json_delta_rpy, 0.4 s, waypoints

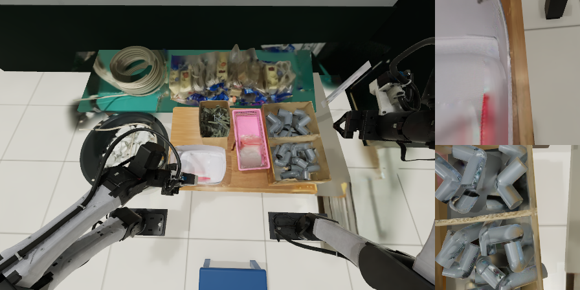R 275 -356 315, 47 1 -88, -1 -100 -1, 92. L 148 105 109, 1 -71 -70, -100 5 -6, 3. Camera 59 -1 724, 35 2 -94, 3 -100 -1

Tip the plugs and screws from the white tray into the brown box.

{"right": {"position": {"x": 0.1, "y": 0.0, "z": 0.2}}, "left": {"position": {"x": -4.5, "y": -4.4, "z": -13.3}, "rotation": {"roll": -2.9, "pitch": 2.3, "yaw": -1.3}, "grip": 0.02}}
